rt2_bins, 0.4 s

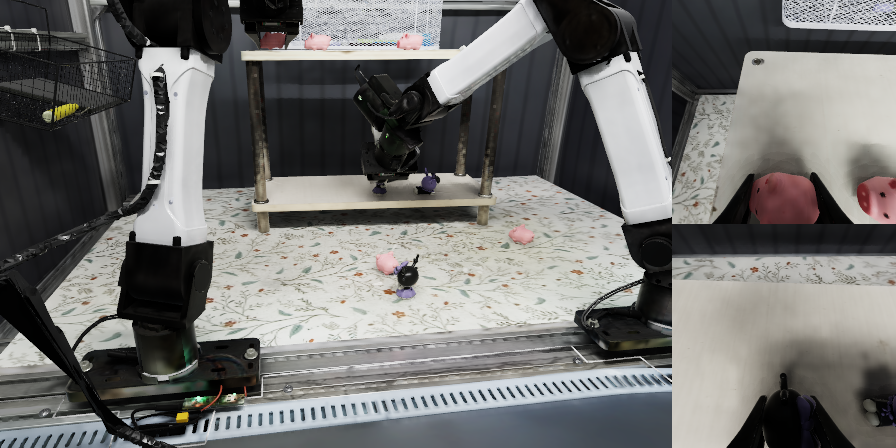R 447 -35 103, 74 0 -67, 0 -100 0, 33. L 460 171 362, 75 1 -66, 0 -100 -1, 43. Camera -445 175 364, 92 -12 -37, -13 -99 0

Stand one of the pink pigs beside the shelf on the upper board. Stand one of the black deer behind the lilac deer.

0 128 129 129 128 129 129 180 128 128 128 128 128 128 150
